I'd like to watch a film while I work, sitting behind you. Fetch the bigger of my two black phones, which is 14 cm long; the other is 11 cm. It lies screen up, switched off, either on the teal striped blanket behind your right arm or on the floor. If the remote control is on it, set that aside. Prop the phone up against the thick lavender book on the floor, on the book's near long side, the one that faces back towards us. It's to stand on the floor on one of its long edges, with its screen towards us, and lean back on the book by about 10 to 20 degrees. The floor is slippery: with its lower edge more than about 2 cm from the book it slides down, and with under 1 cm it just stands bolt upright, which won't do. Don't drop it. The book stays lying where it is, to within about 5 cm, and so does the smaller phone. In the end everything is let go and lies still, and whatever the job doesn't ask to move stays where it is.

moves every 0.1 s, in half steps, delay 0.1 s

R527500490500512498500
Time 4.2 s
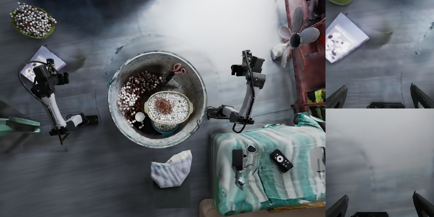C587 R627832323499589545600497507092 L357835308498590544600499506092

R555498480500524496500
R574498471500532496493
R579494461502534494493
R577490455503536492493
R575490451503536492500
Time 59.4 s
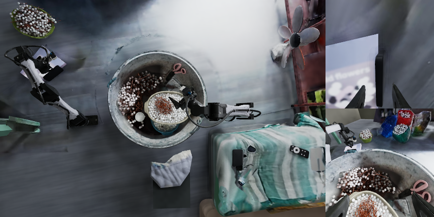C587 R525796281430537561569513571089 L323879330522597508563492423037

L475440450509500511500
L488460461506502506500
L494470466504504504500
L494472468504504504500
L490470467504502506500
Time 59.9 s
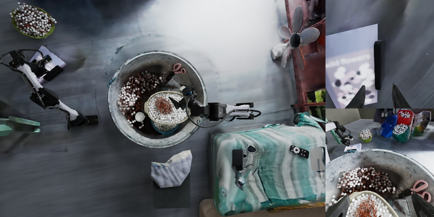C587 R525796281430537561569513571089 L319876323520597510564495423037

L492468469506502506500
L494466474506502506500
L494468474504502506500
L494468474504502506500
L496470474504502506500
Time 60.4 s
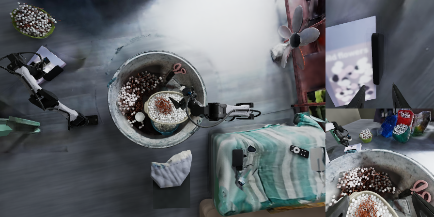C587 R525796281430537561569513571089 L316876320520597511563496423037

L497468478504500506500
L501468484504500506500
L503468488504500506500
L503468488504502506500
L503468488504502506500
L503468488504500506500
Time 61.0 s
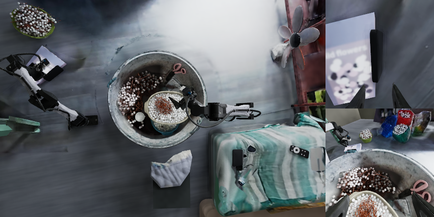C587 R525796281430537561569513571089 L316876319520597511563496423037

L503468488504500506500
L503468488504500506500
L503468488504500506500
L503468488504500506500
L503468488504500506500
L503474490
L503486490
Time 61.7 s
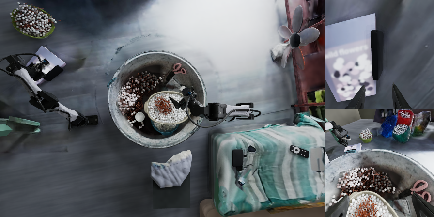C587 R525796281430537561569513571089 L316872319517598514563500423037

L503498492
L502504494
L502504494
L502504494
L502502494
L502502496
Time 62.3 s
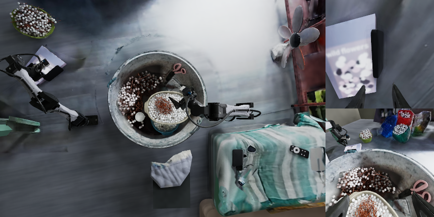C587 R525796281430537561569513571089 L316872318517598514563500422037

L502502496
L500502496
L500502496
L500502496
L502502496
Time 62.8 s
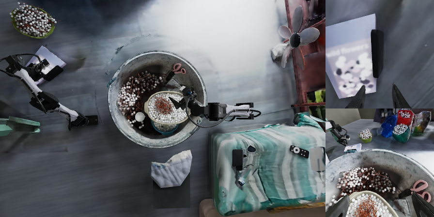C587 R525796281430537561569513571089 L316872318517598514563500422037

L502502496
hold
hold
hold
hold
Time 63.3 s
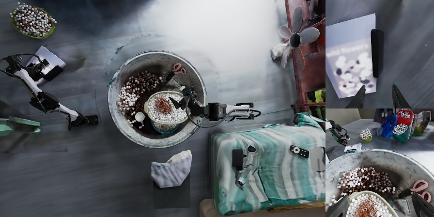C587 R525796281430537561569513571089 L316872318517598514563500422037

done
